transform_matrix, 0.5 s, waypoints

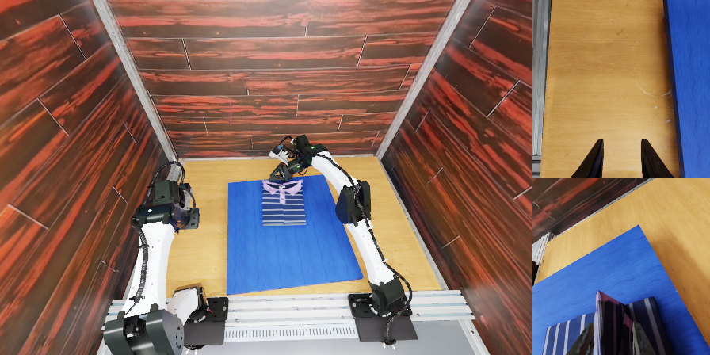R 472 39 160, -9 86 -50, 88 -16 -45, 33. L 247 337 202, 48 0 -88, 1 -100 0, 33. Camera -147 73 867, 66 -1 -75, -2 -100 -1
right matrix: 0.467 0.879 -0.094 0.472 0.481 -0.163 0.862 0.039 0.742 -0.448 -0.499 0.160; gripper: 0.033
left matrix: 0.877 0.009 0.480 0.247 0.007 -1.000 0.005 0.337 0.480 -0.001 -0.877 0.202; gripper: 0.033

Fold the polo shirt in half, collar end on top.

right matrix: 0.466 0.882 -0.074 0.472 0.476 -0.179 0.861 0.031 0.746 -0.436 -0.503 0.175; gripper: 0.034
left matrix: 0.877 0.008 0.481 0.247 0.007 -1.000 0.005 0.337 0.481 -0.001 -0.877 0.202; gripper: 0.034
